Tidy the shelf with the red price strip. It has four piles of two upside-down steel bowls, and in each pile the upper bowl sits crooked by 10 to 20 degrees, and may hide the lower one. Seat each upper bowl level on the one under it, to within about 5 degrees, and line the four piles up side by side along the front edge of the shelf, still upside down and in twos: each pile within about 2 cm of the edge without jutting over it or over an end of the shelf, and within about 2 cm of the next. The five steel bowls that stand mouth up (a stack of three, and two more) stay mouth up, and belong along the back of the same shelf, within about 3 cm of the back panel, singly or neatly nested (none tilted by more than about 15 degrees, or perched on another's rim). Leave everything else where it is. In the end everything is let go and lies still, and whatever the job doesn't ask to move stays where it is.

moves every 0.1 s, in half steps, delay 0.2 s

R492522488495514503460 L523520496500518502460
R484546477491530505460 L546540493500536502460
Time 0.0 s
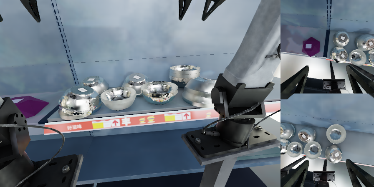C524 R547485374488589545597502522093 L413483347487587548598503521092

R473578455486554510462 L583566488501566506462
R469594442486574512481 L614578485505588507480
R470604434483588515491 L631590481505602507491
R472608437481598515500 L633592482505606507500
R474610439481602515500 L633596482505608507500
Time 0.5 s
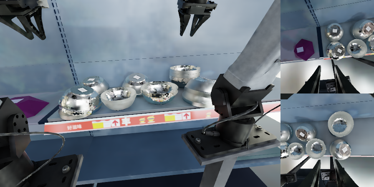C524 R540500366493593537600507501035 L425498345500588547599505490034

R473610441484606513500 L631596479505610507500
R471610440486606514500 L630594477505610505500
R469610442486606514500 L630594475505608505500
R475588453494580511500 L630596475506604503500
R480572462499552506500 L628600473503600505500
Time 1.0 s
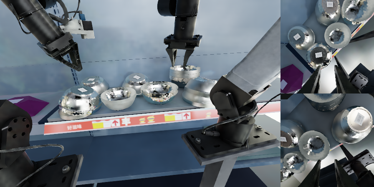C524 R532525352503598520584508447035 L451520341527589537569509428034

R491540480502530502500 L606584475502568502500
R499516492504518501500 L583566477500538500500
R502500502506510499500 L547532486500514498500
R502500502506504499500 L520514491
R504498503 L506502501
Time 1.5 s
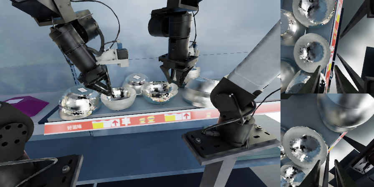C524 R528537346505599516566509425035 L473539336539589521525512404034

R504498503 L506500503
R504498503 L506500501
L506500501
hold
hold
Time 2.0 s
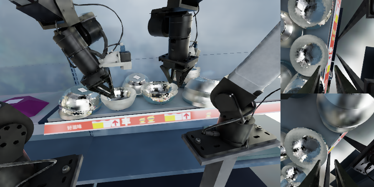C524 R528537346505598518565510424035 L474539336539590521525511404034

hold
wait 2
R500512502 L512514500
R499524504 L522528500
R504536503 L522540500
R505544505 L518542503
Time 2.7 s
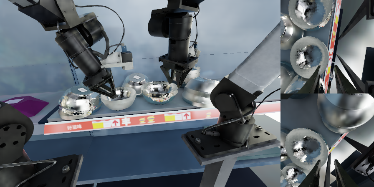C524 R528538346505598519564511424035 L476541336540589522524512404034

R508540503494498497500 L511534506
R508536503494498497500 L508528503
R508524501494498497500 L504518503
R506518499494500497500 L502512502
R504510499494500497465 L500506502500498500465
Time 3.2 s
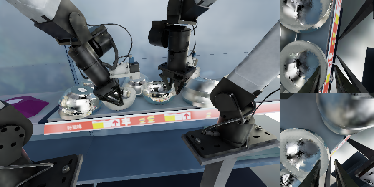C524 R528544348504598520565513425035 L480548337540589521524511404034

R504508501494500499465 L498502502500498500465
R504506501496500499488 L498500500500500500489
R504504501 L498500500500500500494
R502504500 L498500500500500500494
R502504500 L498500500500500500494
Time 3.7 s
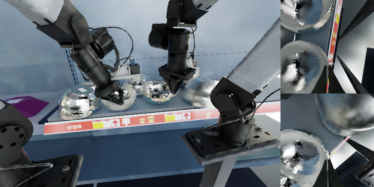C524 R528546347505598519566511426005 L481549338540589521525511404006

R502504500
R502504500
R502504500
R502504498
R502504498
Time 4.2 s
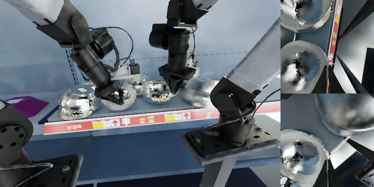C524 R528546348504598519566511426005 L481549337540589521525511404006

R502504498
R502504498
hold
R504478501 L500488498
R506454503 L500478498
R504410511 L504456501
R496374526507500505496 L509436510
R504360547513500508496 L527424523509500495494
R519366558513498508496 L545414536513500492494
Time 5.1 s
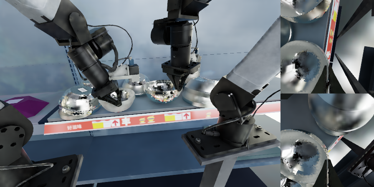C524 R532539346509599513565504424005 L479548334538591516525507403006

R544398574509496506496 L559424536515500492494
R559424587507492505496 L565438533513498494494
R570448591503488505496 L568458530509496497494
R574460591503484505496 L568466532507494497494
R574468593505482505496 L569468534509494497494
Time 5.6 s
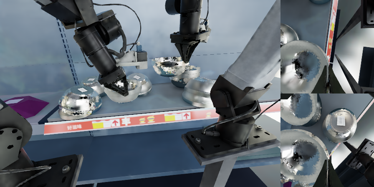C524 R542519360508598516560508420005 L487540335540590517522508403006

R571470599507480505496 L573464536511494496494
R570474603509482506496 L575462535511494496494
R572478605510484504496 L575464535511494494494
R558480589510486504496 L565466535511494494494
R542480574510486504496 L556466532509494493494
